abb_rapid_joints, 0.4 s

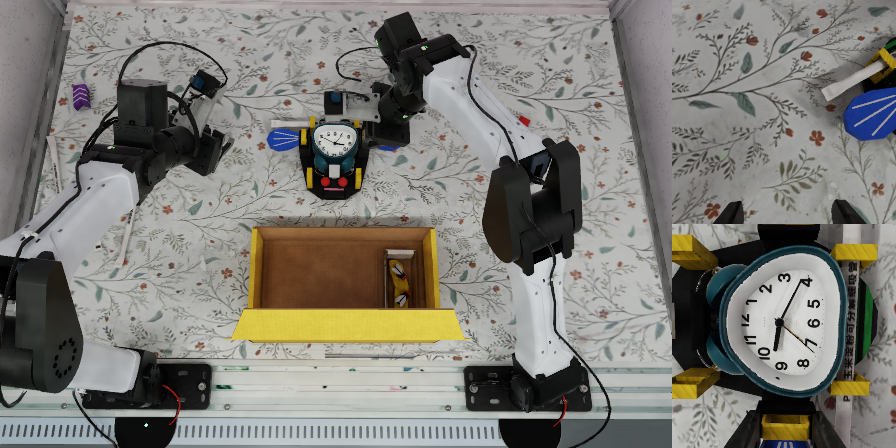R joints 24 134 116 -63 -21 -64, 424 -50 61, 0 38 -92, 100 -1 0, 32. L joints -7 93 55 -13 17 17, 403 208 101, 58 -36 -73, -51 -86 2, 47. Camera -6 11 867, 31 -1 -95, 1 -100 1
T_ROB_R: MoveAbsJ [23.8,133.8,116.1,-63.2,-21.1,-63.8], vmax, fine, tool0;
T_ROB_R: g_MoveTo 31.6;
T_ROB_L: MoveAbsJ [-6.8,93.1,54.9,-12.7,16.7,17.1], vmax, fine, tool0;
T_ROB_L: g_MoveTo 46.5;

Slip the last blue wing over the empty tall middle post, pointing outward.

T_ROB_R: MoveAbsJ [23.7,133.6,114.3,-61.3,-21.0,-63.7], vmax, fine, tool0;
T_ROB_R: g_MoveTo 25.9;
T_ROB_L: g_MoveTo 47.0;
